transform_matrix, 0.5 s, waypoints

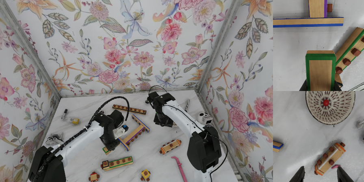R 361 -206 139, 11 -26 -96, -42 -89 19, 49. L 270 105 107, 0 1 -100, -78 -63 0, 31. Camera -60 -28 866, 70 -3 -72, -6 -100 -2
right matrix: 0.901 -0.419 0.111 0.361 -0.381 -0.887 -0.261 -0.206 0.208 0.193 -0.959 0.139; gripper: 0.049
left matrix: 0.626 -0.780 -0.003 0.270 -0.780 -0.626 0.007 0.105 -0.008 -0.002 -1.000 0.107; gripper: 0.031

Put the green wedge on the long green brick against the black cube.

right matrix: 0.904 -0.408 0.124 0.362 -0.373 -0.897 -0.235 -0.202 0.208 0.166 -0.964 0.141; gripper: 0.048
left matrix: 0.263 -0.965 -0.005 0.221 -0.965 -0.263 -0.016 0.072 0.014 0.009 -1.000 0.103; gripper: 0.000
